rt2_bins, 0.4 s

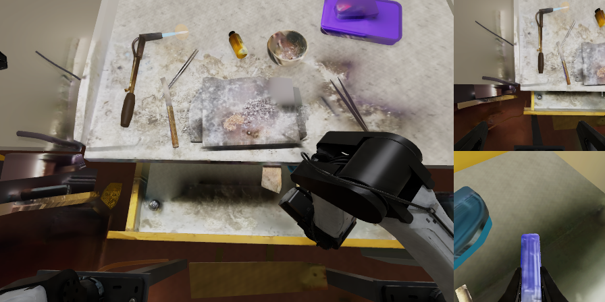R 249 -216 -201, 62 -41 -67, -55 -83 -1, 21. L 269 354 315, 46 0 -89, 1 -100 1, 95. Camera 94 54 514, 36 3 -93, 3 -100 -2

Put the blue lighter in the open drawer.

0 131 127 125 128 128 129 255 128 128 128 128 128 128 0
